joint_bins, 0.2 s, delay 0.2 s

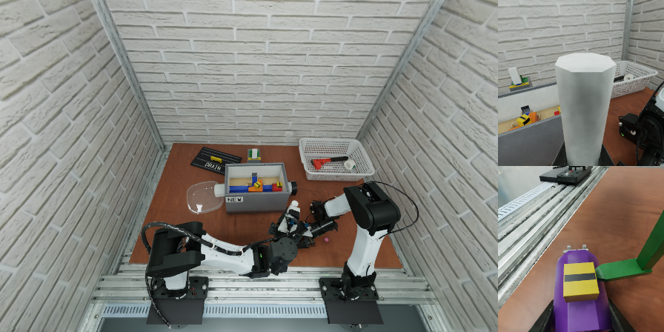R joints 12 111 38 -36 -65 -110, 165 -116 23, -31 86 -40, 94 34 -1, 46. L joints -84 97 49 43 -65 -1, 193 -79 234, 95 -32 -4, -32 -94 -7, 20. Camera -140 71 865, 65 -1 -76, 0 -100 2

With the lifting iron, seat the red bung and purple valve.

128 128 128 128 128 128 105 129 128 127 130 129 129 17
